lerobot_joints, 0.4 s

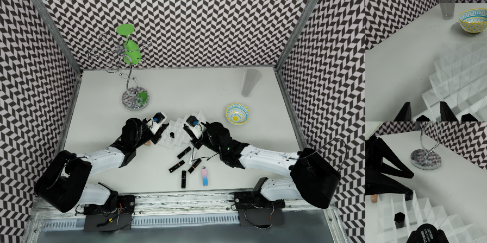R joints 48 74 29 24 3 -10, 268 -20 157, 67 65 -36, 73 -66 18, 19. L joints -31 78 23 35 13 18, 308 79 130, 67 -66 -33, -74 -64 -21, 30. Camera -155 16 933, 50 -2 -86, -3 -100 0
{"right_j1.pos": 48.2, "right_j2.pos": 73.8, "right_j3.pos": 29.3, "right_j4.pos": 23.8, "right_j5.pos": 3.4, "right_j6.pos": -10.0, "right_grip.pos": 21, "left_j1.pos": -30.9, "left_j2.pos": 77.7, "left_j3.pos": 23.1, "left_j4.pos": 35.0, "left_j5.pos": 13.1, "left_j6.pos": 17.8, "left_grip.pos": 33}

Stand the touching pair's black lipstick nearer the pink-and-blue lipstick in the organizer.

{"right_j1.pos": 41.6, "right_j2.pos": 78.9, "right_j3.pos": 21.8, "right_j4.pos": 47.6, "right_j5.pos": -0.7, "right_j6.pos": -0.3, "right_grip.pos": 8, "left_j1.pos": -50.5, "left_j2.pos": 58.8, "left_j3.pos": 24.8, "left_j4.pos": 3.9, "left_j5.pos": -1.5, "left_j6.pos": 46.2, "left_grip.pos": 41}
